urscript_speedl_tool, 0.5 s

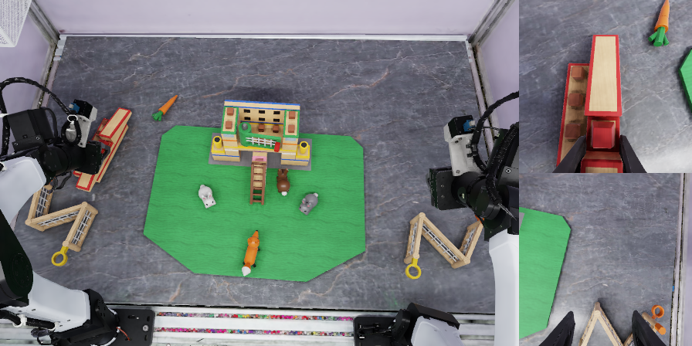R 326 679 266, -1 84 54, 99 -6 11, 52. L -385 813 394, 19 81 56, 96 -5 -26, 31. Camera 863, -2 93 38, 100 2 0

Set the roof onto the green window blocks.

speedl(in_tool([0.040, -0.286, 0.020, 0.46, 0.85, -0.31]), a=5) # right
rq_move(108) # right
speedl(in_tool([0.112, 0.128, -0.105, -0.29, -0.06, 0.42]), a=5) # left
rq_move(255) # left
